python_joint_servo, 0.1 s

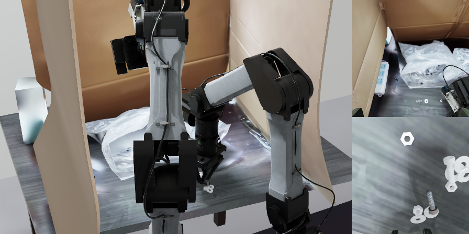R joints 12 99 61 -49 1 -13, 293 -87 44, 4 0 -100, 42 -91 2, 24. L joints -23 65 99 -68 -18 -12, 269 90 424, 84 -2 -54, -3 -100 0, 92. Camera -669 438 844, 79 -37 -49, -42 -91 0
right.servo_j([0.216, 1.732, 1.056, -0.860, 0.012, -0.219])
right.gripper.move(0.024)
left.servo_j([-0.408, 1.133, 1.720, -1.190, -0.322, -0.213])
left.gripper.move(0.092)

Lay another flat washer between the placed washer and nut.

right.servo_j([0.170, 1.725, 1.000, -0.815, 0.002, -0.362])
